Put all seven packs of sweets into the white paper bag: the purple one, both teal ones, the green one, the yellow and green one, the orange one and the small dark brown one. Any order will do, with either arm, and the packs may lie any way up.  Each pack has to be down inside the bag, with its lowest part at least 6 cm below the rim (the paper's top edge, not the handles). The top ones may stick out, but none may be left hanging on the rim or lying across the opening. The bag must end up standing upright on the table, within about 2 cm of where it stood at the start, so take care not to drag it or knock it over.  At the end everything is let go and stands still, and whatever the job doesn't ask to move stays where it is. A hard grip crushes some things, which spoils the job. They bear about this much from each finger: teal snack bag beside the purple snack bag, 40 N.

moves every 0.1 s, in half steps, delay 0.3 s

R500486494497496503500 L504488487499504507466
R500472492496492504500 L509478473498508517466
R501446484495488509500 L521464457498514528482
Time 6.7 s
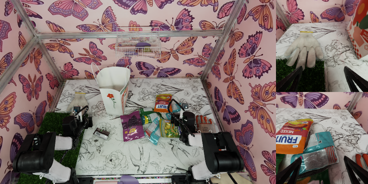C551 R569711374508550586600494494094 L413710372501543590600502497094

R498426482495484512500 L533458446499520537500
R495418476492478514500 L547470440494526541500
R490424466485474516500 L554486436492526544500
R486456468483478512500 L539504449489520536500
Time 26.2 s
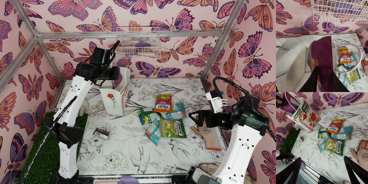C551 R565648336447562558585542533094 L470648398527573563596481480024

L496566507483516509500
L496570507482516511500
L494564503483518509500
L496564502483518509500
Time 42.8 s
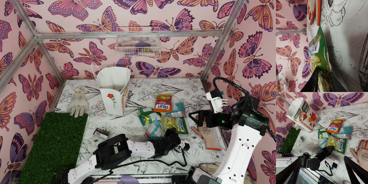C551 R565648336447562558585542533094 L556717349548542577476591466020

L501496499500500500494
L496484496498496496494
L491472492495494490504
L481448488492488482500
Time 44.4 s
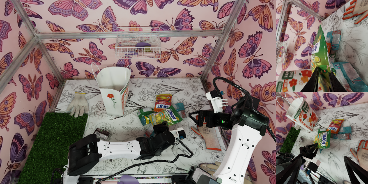C551 R565648336447562558585542533094 L534678343537534586536581453020

L391408503486464459500
L393414507487464461500
L390418515489464462500
L392414522490462461500
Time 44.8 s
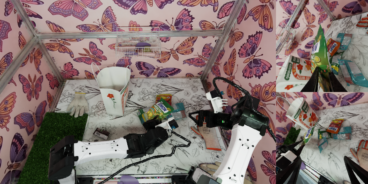C551 R565648336447562558585542533094 L523663342532530590558569456020

L395406525490462458500
L398398528491462456500
L399398529493464455500
L401406531493464458500
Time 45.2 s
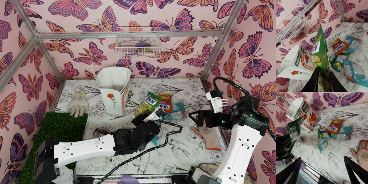C551 R565648336447562558585542533094 L510652345523530593577553464020

L406414530493466461500
L416424529494470465500
L422434525493474469500
L426440527495476470500
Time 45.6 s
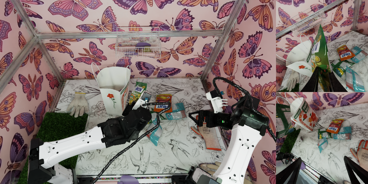C551 R565648336447562558585542533094 L498636352512528595593529480020

L429438527495476470500
L429438535493474466500
L431440542493474463500
L435454552490474464500
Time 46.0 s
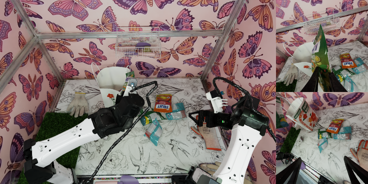C551 R565648336447562558585542533094 L490627358505527596599514491020

L438468555487478464500
L444482557487480464500
L445492556486482462500
L463504537486488474500
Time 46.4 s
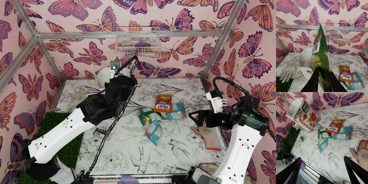C551 R565648336447562558585542533094 L479614367495525597599491508020

L465518538485490472500
L462528544483488471500
L467526535485492475500
L469536537482492475500
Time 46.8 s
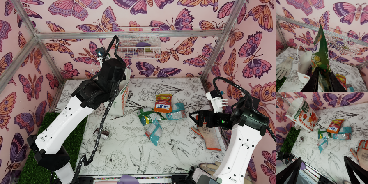C551 R565648336447562558585542533094 L471611378488529595593471521020

L478544529481496477500
L481544529481496477500
L481540523482496484500
L488540513483500486500
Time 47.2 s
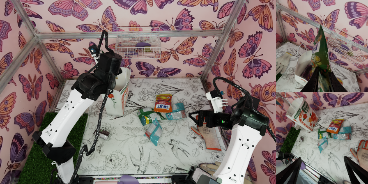C551 R565648336447562558585542533094 L465614386485535593587460529020

L493534507484504491500
L493530504484504491500
L492528506486504492500
L495528506487504493500
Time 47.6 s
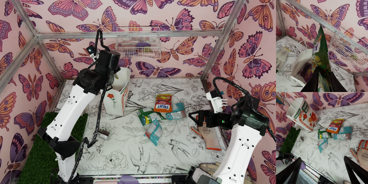C551 R565648336447562558585542533094 L463619389485540590584456533020

L494526503487504496500
L496526502487504496500
L496530504487504496500
L496524502489504498500
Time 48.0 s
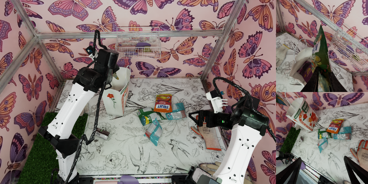C551 R565648336447562558585542533094 L462621391487544589582454535020

L496516496490502499500
L497514494490502499500
L498512493492504500500
L497510492492504500500
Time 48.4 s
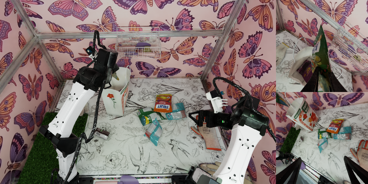C551 R565648336447562558585542533094 L462623393487546588581453536020

L495508490493504499500
L494506492494502500500
L496502493
L497498494
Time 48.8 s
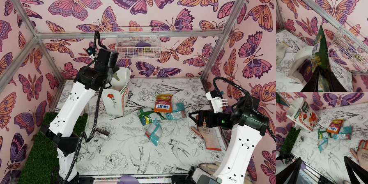C551 R565648336447562558585542533094 L462625393488548587581454536020

L498494496
L497494497
L497492497
L497492497
